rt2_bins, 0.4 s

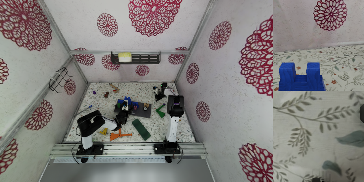R 490 -290 27, 32 28 -91, 59 -81 -4, 7. L 348 11 160, 98 -19 -1, -19 -98 -1, 61. Camera -118 -61 887, 64 -1 -77, -1 -100 0

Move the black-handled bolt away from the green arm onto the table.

0 127 128 123 128 128 128 255 128 128 128 128 128 128 78
